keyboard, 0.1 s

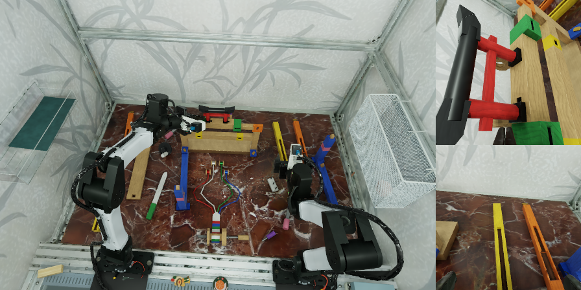R 288 836 526, 12 29 95, 99 -10 -9, 92. L -61 746 646, 83 35 44, -3 82 -58, 0. Camera 967, 0 82 57, 100 0 0

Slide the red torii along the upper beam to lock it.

L> d3
